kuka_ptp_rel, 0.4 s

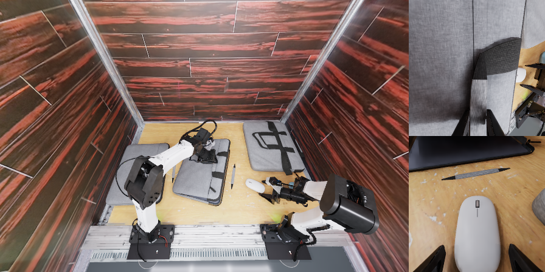R joints -34 91 22 -30 -58 -100, 200 -267 24, 41 75 -52, 88 -48 0, 77. L joints -33 109 83 -42 28 -26, 319 5 118, 1 -58 -82, -23 -80 56, 18. Camera -46 59 801, 63 0 -78, -1 -100 -1

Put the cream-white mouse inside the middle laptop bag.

R: PTP_REL {A1 -0.10, A2 1.63, A3 -0.51, A4 2.02, A5 0.02, A6 -0.19}
R: GRIP(77.7)
L: PTP_REL {A1 1.12, A2 -0.51, A3 -0.72, A4 0.62, A5 2.04, A6 0.15}
L: GRIP(0.0)
